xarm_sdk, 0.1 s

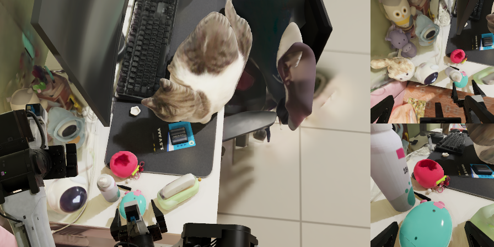R 225 120 33, 94 12 -31, 14 -99 3, 90. L 274 275 306, 44 0 -90, -2 -100 -1, 95. Camera -115 27 1219, 43 -5 -90, -11 -99 0
right.set_servo_cartesian([224.8, 120.0, 33.3, 174.2, -71.8, 13.6])
right.set_gripper_position(811)
left.set_servo_cartesian([273.7, 274.8, 306.2, -179.1, -26.3, -1.6])
left.set_gripper_position(850)

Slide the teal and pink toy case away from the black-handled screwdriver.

right.set_servo_cartesian([227.1, 124.9, 24.5, 177.4, -71.3, 11.5])
right.set_gripper_position(805)
